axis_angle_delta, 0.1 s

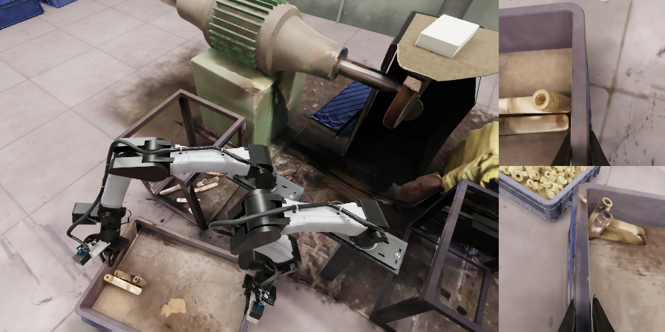R -282 16 149, -77 -5 -64, -23 95 20, 14. L -424 478 153, -61 -17 -77, -21 98 -5, 14. Camera -385 -54 1031, 50 34 -80, 56 -83 0

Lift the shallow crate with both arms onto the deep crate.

right position: -2.8 -0.4 3.1; rotation: -0.33 0.90 0.28 5.5; gripper: 0.0
left position: -3.5 -1.1 2.0; rotation: -0.13 0.84 0.53 6.0; gripper: 0.0
